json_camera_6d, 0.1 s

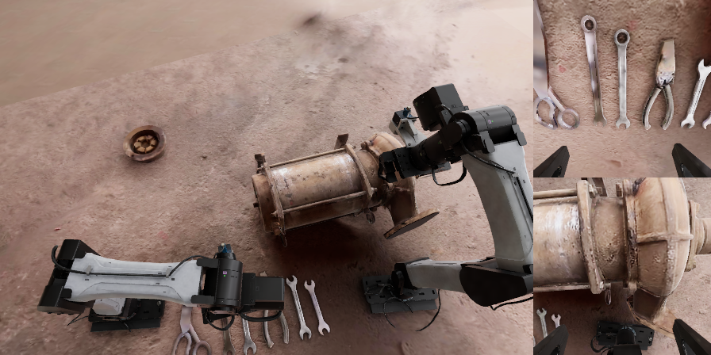R 318 -18 671, -6 25 97, 97 -20 11, 93. L -70 292 654, -1 51 86, 97 -19 12, 93. Camera 864, -1 -50 -86
{"right": {"position": [0.318, -0.018, 0.671], "rotation": [-0.223, -0.946, 0.235, 0.973, -0.201, 0.113], "gripper": 0.093}, "left": {"position": [-0.070, 0.292, 0.654], "rotation": [-0.226, -0.839, 0.494, 0.974, -0.190, 0.123], "gripper": 0.093}}

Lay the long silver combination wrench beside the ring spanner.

{"right": {"position": [0.318, -0.018, 0.671], "rotation": [-0.223, -0.946, 0.235, 0.973, -0.201, 0.113], "gripper": 0.094}, "left": {"position": [-0.067, 0.292, 0.652], "rotation": [-0.227, -0.836, 0.499, 0.974, -0.195, 0.118], "gripper": 0.094}}
